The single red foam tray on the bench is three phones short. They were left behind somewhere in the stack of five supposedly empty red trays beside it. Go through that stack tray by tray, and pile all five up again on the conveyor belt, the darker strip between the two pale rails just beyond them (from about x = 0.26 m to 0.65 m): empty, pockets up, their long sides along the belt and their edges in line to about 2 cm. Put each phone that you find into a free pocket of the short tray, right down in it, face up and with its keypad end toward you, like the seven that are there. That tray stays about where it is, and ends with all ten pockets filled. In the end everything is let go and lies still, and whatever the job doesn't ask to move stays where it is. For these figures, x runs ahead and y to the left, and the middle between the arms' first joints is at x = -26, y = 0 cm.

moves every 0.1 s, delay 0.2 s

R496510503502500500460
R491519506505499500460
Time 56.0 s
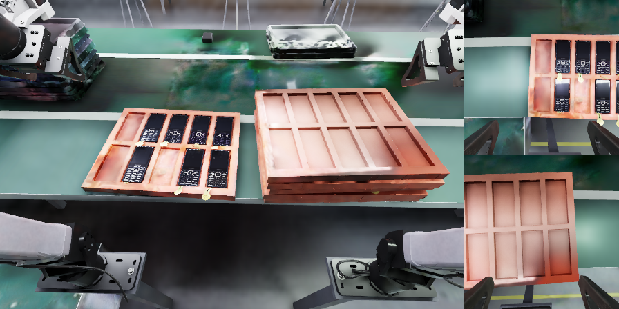C551 R594558344506588548600496495092 L418563347505584554600498494092

R487526509508499500471
R485521512513499500491
R485516516517500500495
R485517520518501500500
R485519522518501500500
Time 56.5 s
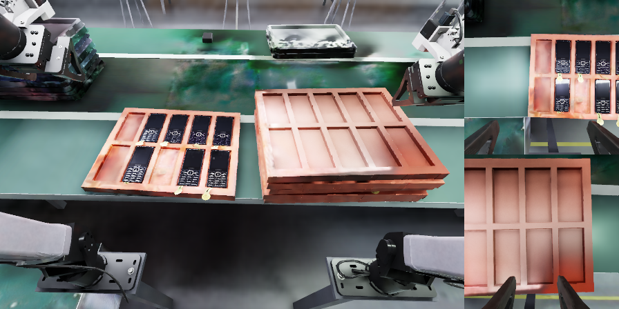C551 R589571345503588548600497498046 L418563347505584554600498494092

R486519523518501500500
R492506520516502500500
R493502520516502500500
R493500520516502500500
R491505516515501500500
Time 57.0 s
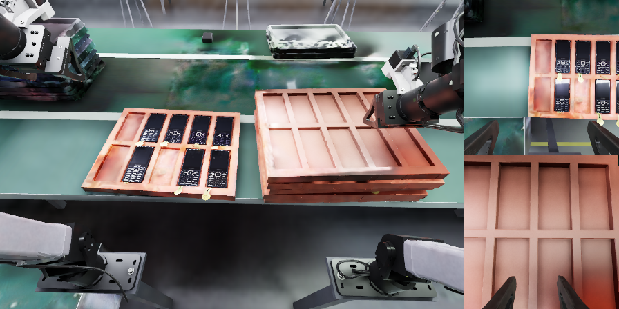C551 R583584348501583556600498500045 L418563347505584554600498494092

R494500513512502500500
R496496513512502500500
R496493513512502500500
R496496511511502500500
R496496509510502500500
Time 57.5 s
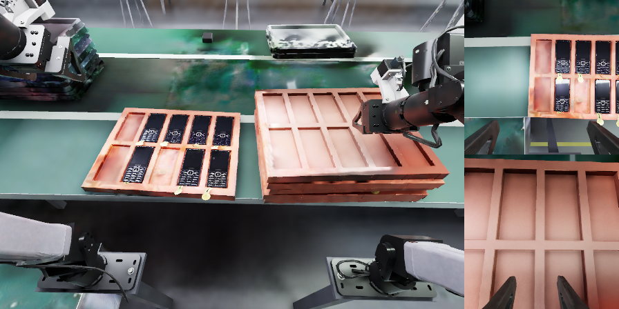C551 R580590351501578563600498501045 L418563347505584554600498494092

R497494509509502501500
R497494509509501501500
R497494509509501501500
R496495508508501500500
R497492506508501500500
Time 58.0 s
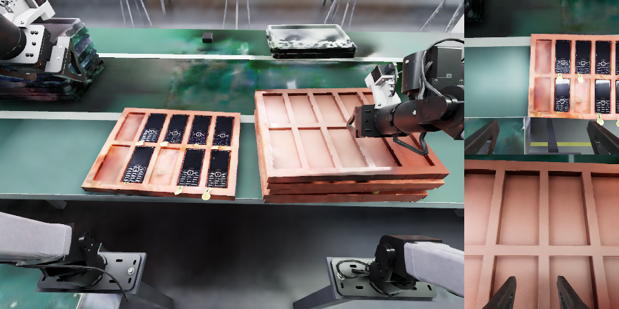C551 R578593352501575566600498501045 L418563347505584554600498494092

R499489506507502500500
R500488505507502501500
R500488504506502501500
R500489504506501501500
R500490503506501500500
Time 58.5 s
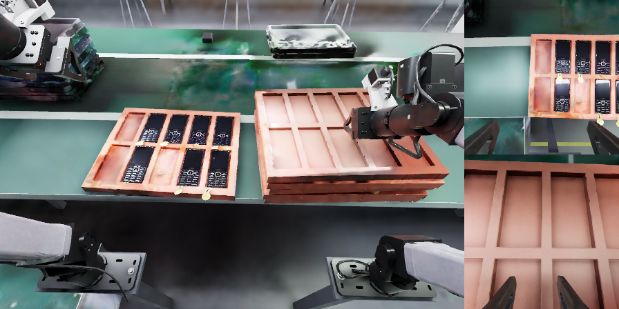C551 R578595353501574567600498501045 L418563347505584554600498494092

R500491503505501500500
R500494502
R500498502
hold
hold
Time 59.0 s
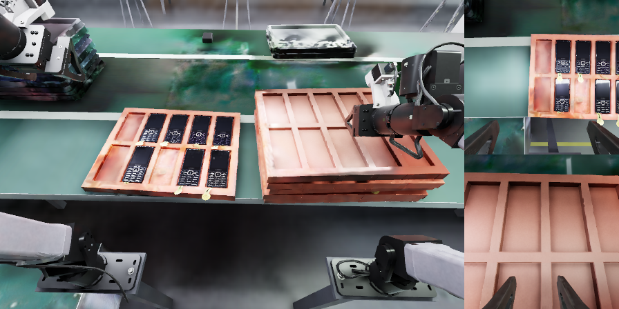C551 R578592354502570571600498500045 L418563347505584554600498494092

hold
hold
R505507497
R509512494
R511515493
R508513495
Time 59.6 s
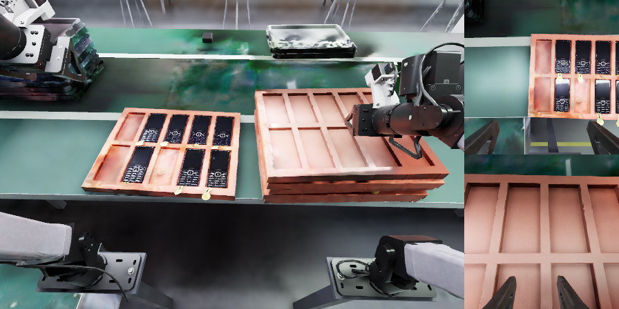C551 R578593354502570571600498499045 L418563347505584554600498494092

R502510499
R499508501502497500500
R498507502502497500500
R499506502502497500500
R499506502502497500500
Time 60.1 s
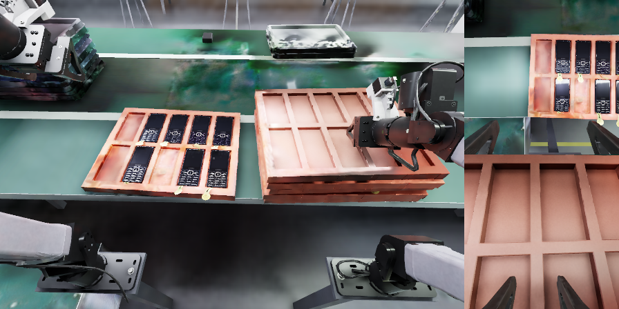C551 R581599351504571570600498496045 L418563347505584554600498494092

R499506502501497500500
R499503502501497500500
R499501502501497500500
R499501501501497500500
R499502500500497500500
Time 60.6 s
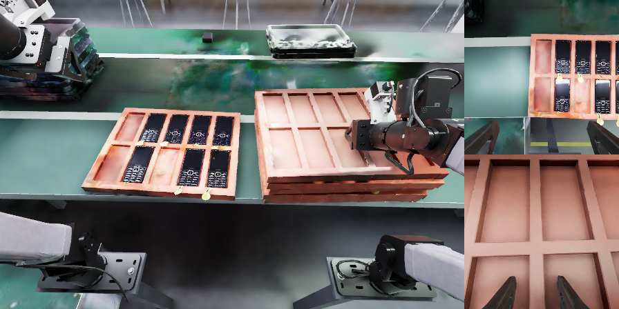C551 R581601352504570571600498496045 L418563347505584554600498494092

R499502500500497500500
R499501500500497500500
hold
hold
hold
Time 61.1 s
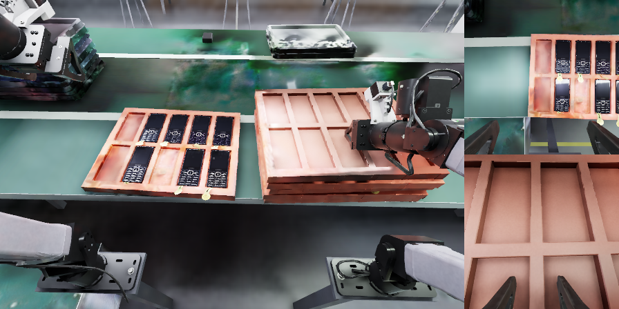C551 R581601352503570572600498498045 L418563347505584554600498494092

hold
hold
hold
R500500500499500500460
R500500500500500500460
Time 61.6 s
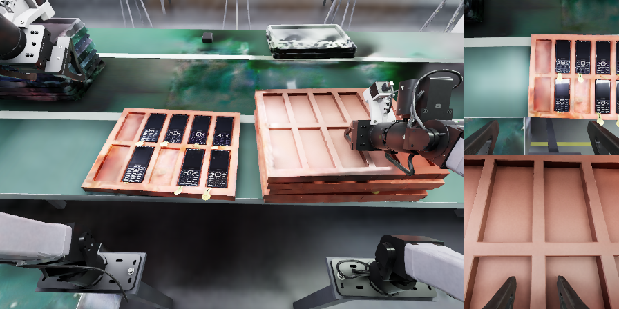C551 R580601352502570572600498499045 L418563347505584554600498494092

R500500500500500500475
R500500500500500500486
R500500500499500500486
R500500500500500500485
R500483500502500500490
R500465500504500500490
R500447511506500500490
R500431523510501500490
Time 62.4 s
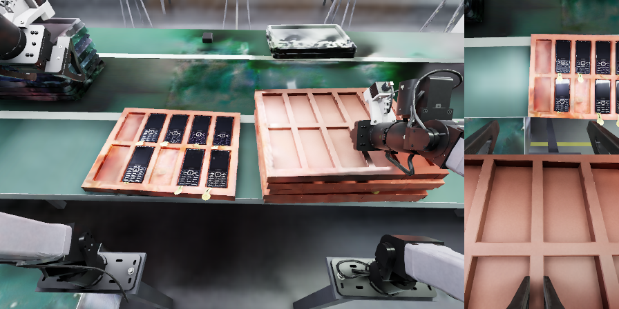C551 R581601352502570571600498499015 L418563347505584554600498494092

R500440539510501500490
R500462547507501501490
R501483547503502501490
R501487550504502500490
R500477555508502500490
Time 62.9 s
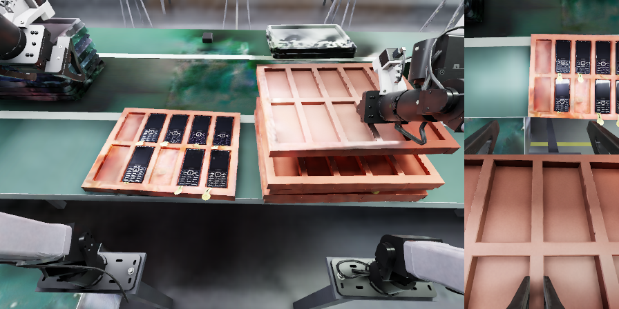C551 R581588361502568573600497499015 L418563347505584554600498494092

R501469561512502500490
R500467548513502500490
R499470547512502500490
R499472549510502500490
R498474559509502500490
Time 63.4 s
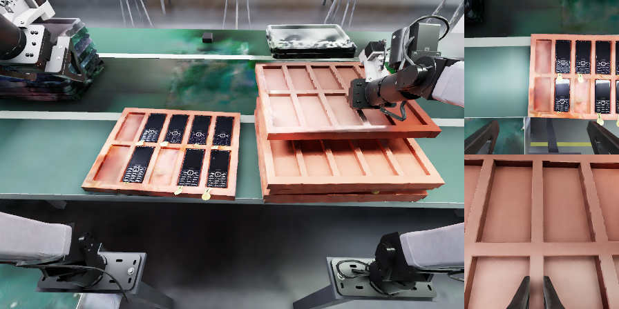C551 R582591376502571570600498499015 L418563347505584554600498494092

R498474547510502500490
R498475545510503500490
R499476547509503501490
R499476557509503501490
R499478559508503501490
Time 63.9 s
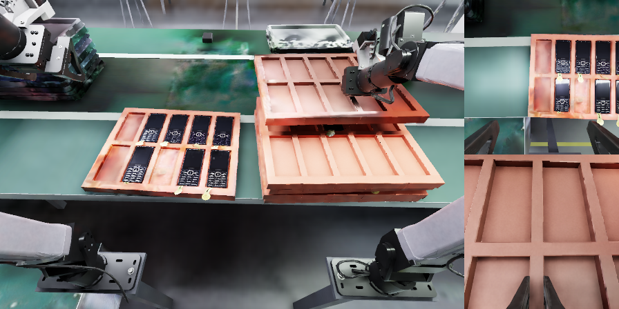C551 R582591389502571571600498499015 L418563347505584554600498494092

R498480557507504501490
R498480550506504501490
R498483547505504501490
R498487546504503501490
R497488537503503501490
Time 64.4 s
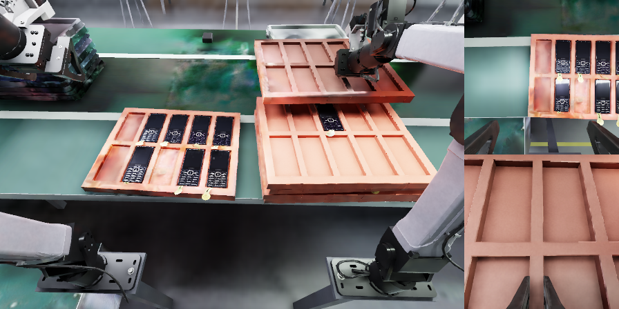C551 R583589409503568573600498498015 L418563347505584554600498494092

R497490537503503501490
R497490537502504501490
R497489542503504501490
R497490541502504501490
R496494536501503501490
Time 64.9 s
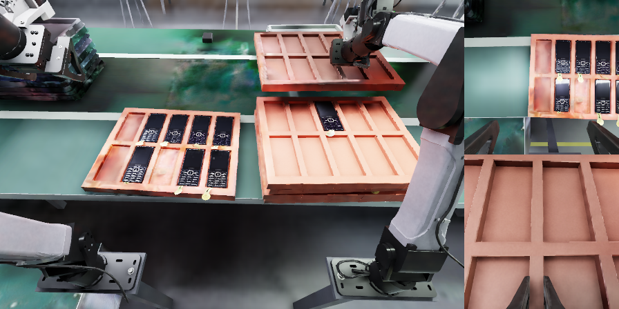C551 R583589424503567574600498498015 L418563347505584554600498494092

R496497533501503500490
R496512527500503500490
R496525522500503501490
R496528517500503501490
R496531515501503501490
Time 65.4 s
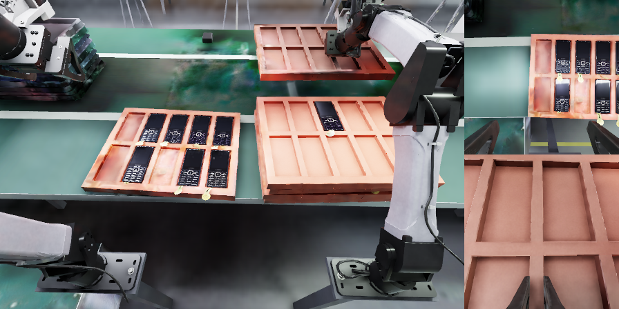C551 R584591437504567574600498497015 L418563347505584554600498494092

R496530515504503501490
R496530515506503501490
R496523514506503501490
R496519515507503501490
R496513516507503501490
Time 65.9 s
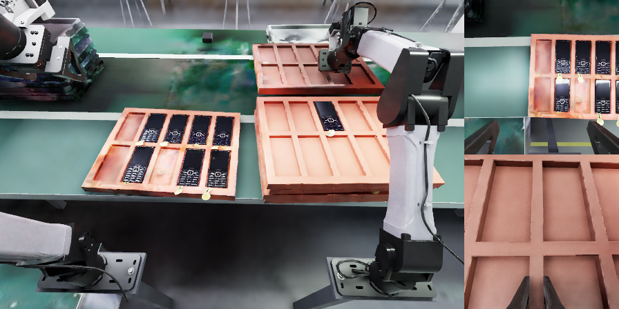C551 R584607438504571570600498497015 L418563347505584554600498494092

R496513515507503501490
R496514513506503501490
R496514511505503501490
R496512511505503501490
R496509511505503501490
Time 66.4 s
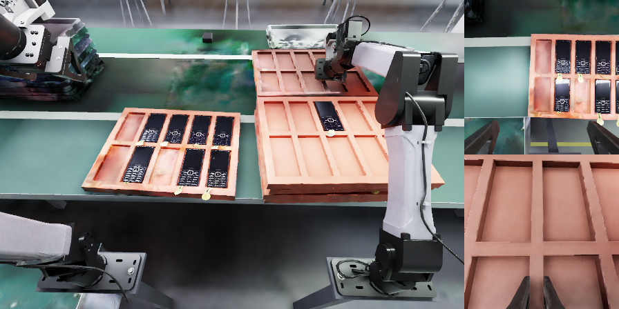C551 R584614440504570571600498497015 L418563347505584554600498494092

R496508511505503501490
R496508510505503501490
R496509510504503501490
R496508509504503501490
R496504509504503501490
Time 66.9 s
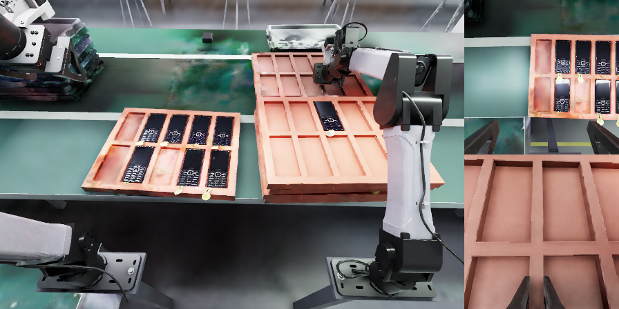C551 R584618440504569572600498497015 L418563347505584554600498494092

R496501509504503501490
R496500509504503501490
R496500508504503501490
R496500508504503501490
R496500507503502500490
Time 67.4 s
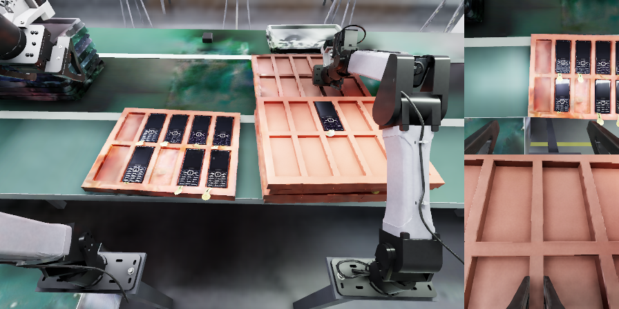C551 R584619441504569572600498497015 L418563347505584554600498494092

R497499505
R499498504
R501495503
R502493503
R502492503
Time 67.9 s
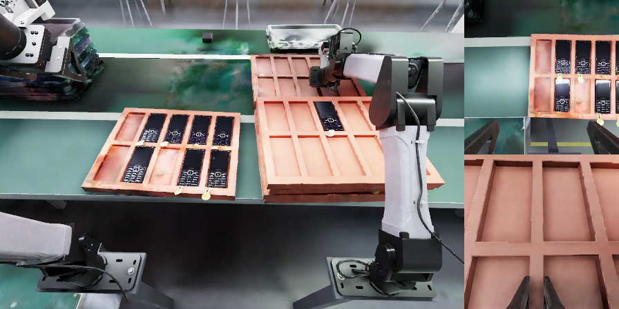C551 R582621442505569573600498495015 L418563347505584554600498494092

R502493503
R501493502
R501494502
R501496501
R501497500
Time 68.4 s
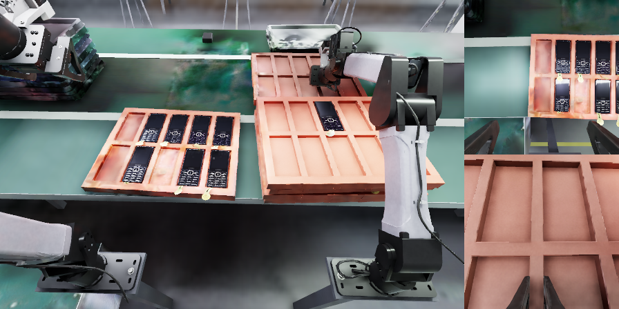C551 R582620442505568573600498495015 L418563347505584554600498494092

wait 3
R500507498
R500512497498500500490
R500516497
R500519496
R500522496497500500490
R500526494496500500490
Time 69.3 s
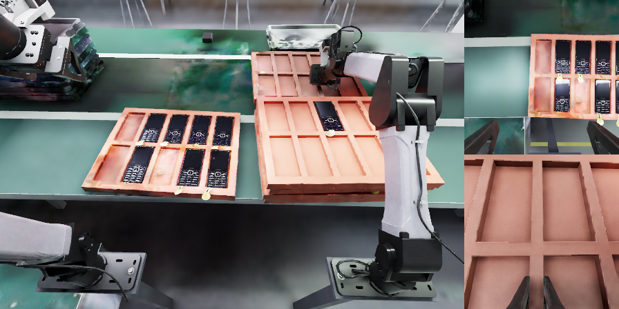C551 R582619443505567574600498495015 L418563347505584554600498494092

R500530493495500500490
R500531492494500499490
R500529492495500499490
R500526492495500500490
R501522493496500500490
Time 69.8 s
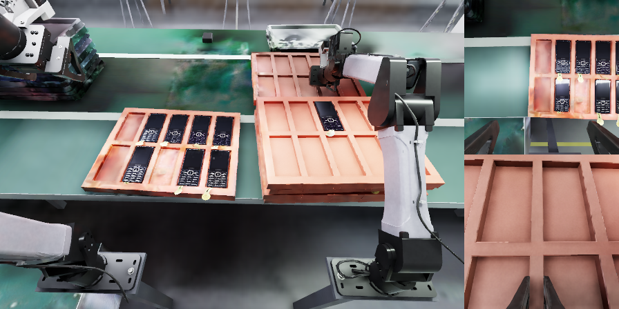C551 R582621443505567574600498494015 L418563347505584554600498494092

R501521493496500500490
R500521493496500500490
R499520493496500500490
R500518494496500500490
R500513496
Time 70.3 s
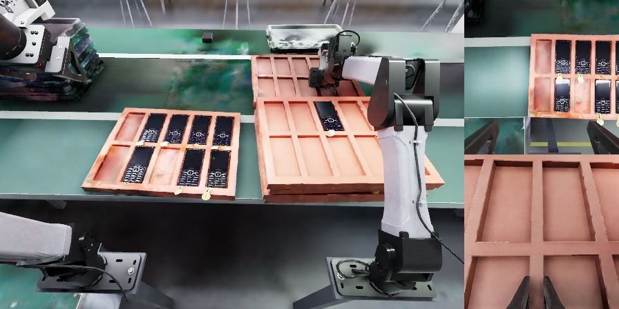C551 R582623442505568573600498494015 L418563347505584554600498494092

R500506498
hold
hold
R500500499500500500540
R500501499500500500540
R500501498499500500540
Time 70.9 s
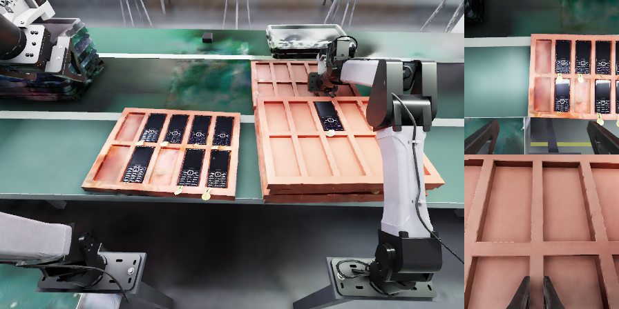C551 R582627442505570572600498494019 L418563347505584554600498494092

R500502496498500500514
R500502496498500500509
R500502496
R500501497
R500500498
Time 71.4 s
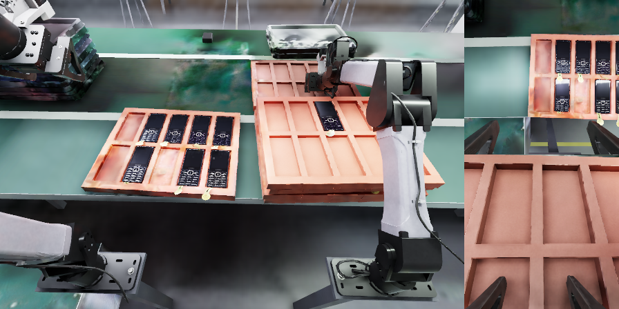C551 R582627442505569572600498494066 L418563347505584554600498494092

R500499498
R500478493
R500457488501500500500
R500436484
R500417483505500500500
R500428491507500500500
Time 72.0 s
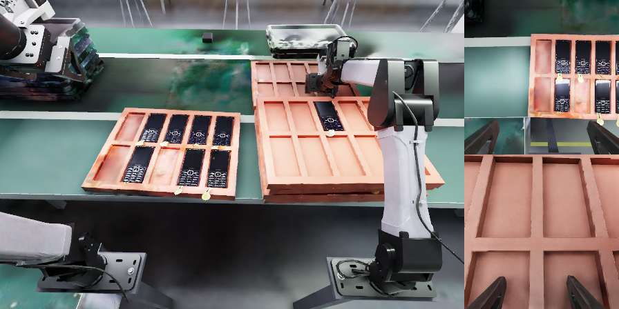C551 R582626439505571570600498495066 L418563347505584554600498494092

R500432488506500500500
R500441484503500499500
R497448468499500500500
R494444457498500500500
R492453450497499500500
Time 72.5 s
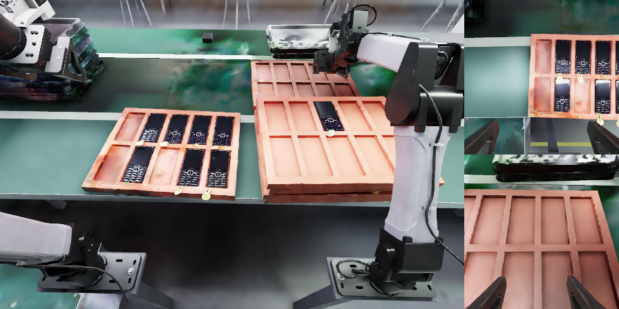C551 R582602435505567574600498495066 L418563347505584554600498494092

R489466451497499500500
R487483453495499500500
R486495453493499500500
R486496453493499500500
R488492454495499499500
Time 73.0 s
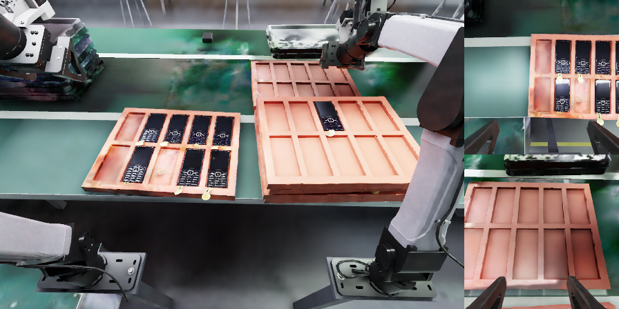C551 R579591418504571570600498496066 L418563347505584554600498494092

R489488455496500500500
R490488455497500500500
R490491455496500500500
R492499455497500500500
R493503458497500500500
